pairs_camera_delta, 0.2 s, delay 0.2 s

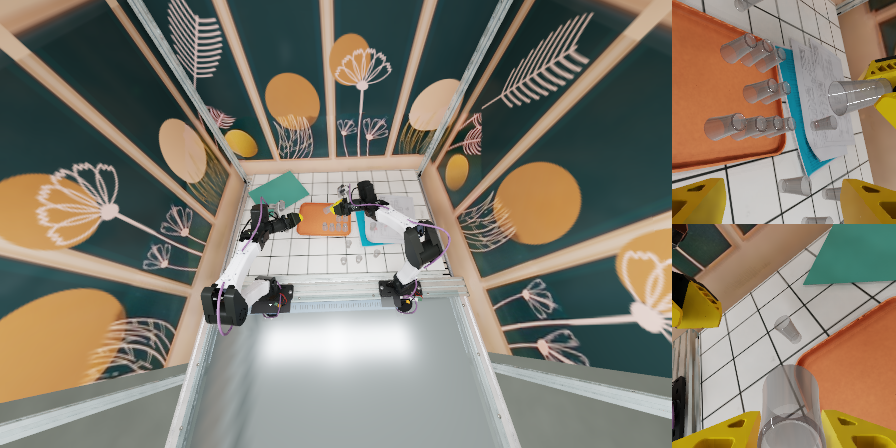R -13 -77 889, -93 7 37, 29 -46 84, 25. L -176 -21 866, 71 -26 65, 60 -24 -76, 51. Camera 946, -2 -49 -87

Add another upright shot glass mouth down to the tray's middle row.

R: position x=+0 y=-2 z=+46 rotation rx=+6.9 ry=+15.5 rz=-16.8 grip=-14 | L: position x=-56 y=+15 z=+37 rotation rx=-0.7 ry=-20.7 rz=+9.1 grip=+1
